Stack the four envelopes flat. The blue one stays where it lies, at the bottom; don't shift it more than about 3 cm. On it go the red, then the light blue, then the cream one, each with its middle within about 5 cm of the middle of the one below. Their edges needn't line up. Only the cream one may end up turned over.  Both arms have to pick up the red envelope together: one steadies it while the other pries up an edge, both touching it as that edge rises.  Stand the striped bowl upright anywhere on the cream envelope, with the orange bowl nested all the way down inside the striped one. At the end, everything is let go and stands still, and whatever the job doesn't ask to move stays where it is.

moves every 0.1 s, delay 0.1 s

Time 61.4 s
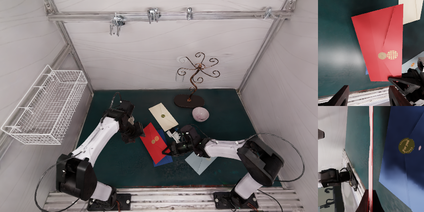C551 R508708332415552499550583524003 L479690343539592508589460521056

R516499506505502504498 L539507497503518488500
R508496504505500504498 L527506498503513491500
R504493503506499504498 L520506497502509493500
R501491502505499503498 L514506495501507495500
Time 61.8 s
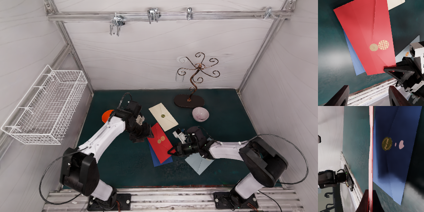C551 R513710334414551502550583523003 L487691344547588505588453509056

R501492501504499503498 L510505494500505496500
R500492500504499502498 L508505494499504497500
R500493500504499502498 L507504494499504497500
R500493500503499502498 L507504494499504497500
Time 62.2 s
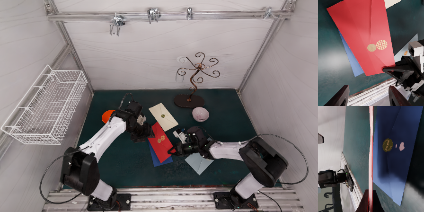C551 R513710334414550502549584524003 L488691344548588505587452507056

R501493500503499502498 L507504494499503497500
R500493500503499502498 L506504495499503498500
R500493501503499502498 L504502497
R500495501 L502500499
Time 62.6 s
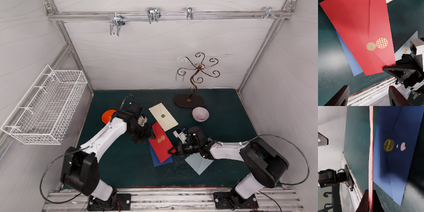C551 R513709334413549502548584526003 L489693342550587503587450505056

R500498501
hold
R501511500
R502521500
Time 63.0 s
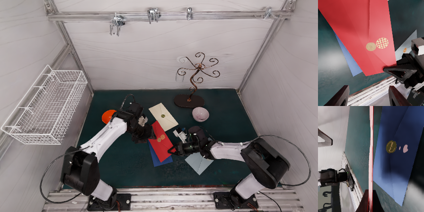C551 R513708334412548503547584528003 L490692342550587503586450505056

R503525501
R504526502
R502519503
R501513503500500500498
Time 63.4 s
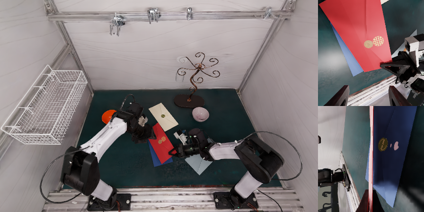C551 R514715334413549503547584527003 L490692342550587503586450505056

R499509501499500499514
R498506499499500499510
R496503497498500499520
R495501496498500499512
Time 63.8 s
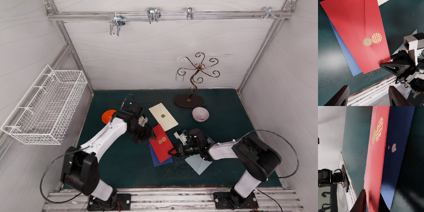C551 R514715335412548503547584528017 L490692342550587503586450505056

R496501497498501499508
R497502498
R497502499
R497502499
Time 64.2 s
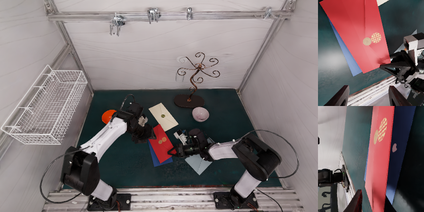C551 R514715335412548503547584528025 L490692342550587503586450505056

R497502499
R497502499
R498502500
R499502501
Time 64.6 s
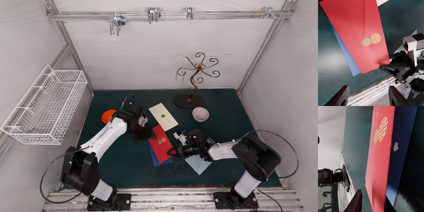C551 R513715334412548503547584527025 L490692342550587503586450505056

R500501502
hold
hold
hold
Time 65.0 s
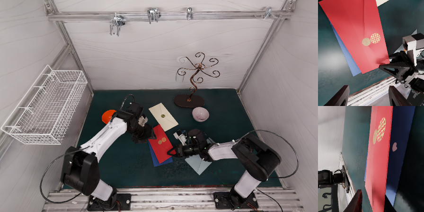C551 R514715334413548504548584526025 L490692342550587503586450505056

hold
R504499503 L504501500501501499500
R509499506 L509502499
R517495510 L518503500502504497500
R524491514 L525502502504506495500
R529481516 L532502504505507493493
